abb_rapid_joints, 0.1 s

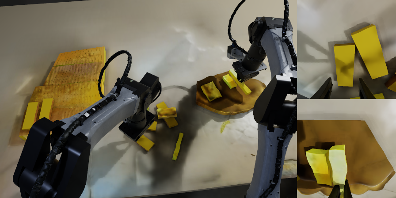R joints -16 145 142 -87 0 -31, 465 -386 71, 0 -1 -100, 25 -97 0, 8. L joints -37 116 88 -62 1 -81, 306 22 49, 0 -1 -100, 70 -71 0, 45. Camera 23 22 707, 53 -6 -84, -12 -99 0
T_ROB_R: MoveAbsJ [-16.4,145.0,141.6,-86.9,0.5,-30.8], vmax, fine, tool0;
T_ROB_R: g_MoveTo 7.6;
T_ROB_L: MoveAbsJ [-36.7,115.9,88.3,-62.0,0.5,-81.3], vmax, fine, tool0;
T_ROB_L: g_MoveTo 44.7;

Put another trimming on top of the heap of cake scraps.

T_ROB_R: MoveAbsJ [-17.0,143.8,138.3,-84.0,0.1,-31.8], vmax, fine, tool0;
T_ROB_R: g_MoveTo 7.2;
T_ROB_L: MoveAbsJ [-36.9,116.9,87.5,-60.9,0.4,-82.0], vmax, fine, tool0;
T_ROB_L: g_MoveTo 44.8;
